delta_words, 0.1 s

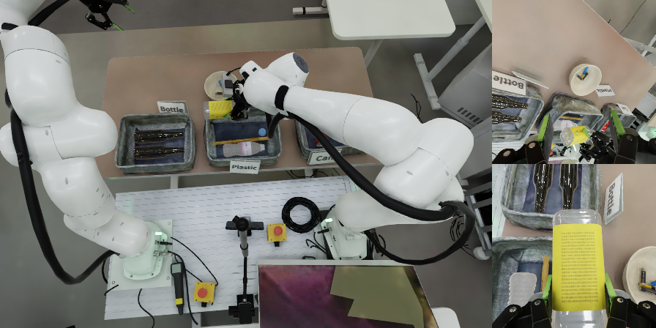R -74 885 555, -66 75 4, -12 -16 98, 55. L -390 681 762, 47 87 12, 64 -44 63, 64. Camera 1070, 0 93 36, 100 0 0

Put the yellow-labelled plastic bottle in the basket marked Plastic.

R right 25 down 19 near 27 tipaway 2 cw 2 tipright 4 close 40 L right 0 open 1
